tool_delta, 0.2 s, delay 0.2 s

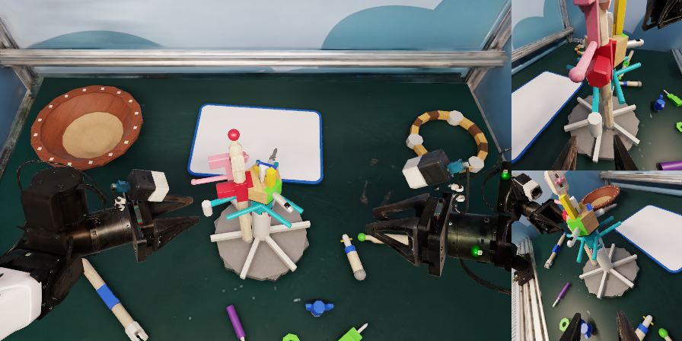R 183 491 231, -82 43 37, 52 30 80, 31. L -104 537 271, 90 24 37, 37 1 -93, 36. Camera 703, 1 84 54, 100 -1 0

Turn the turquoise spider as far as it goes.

R500500500500500500501 L497501502500499499501
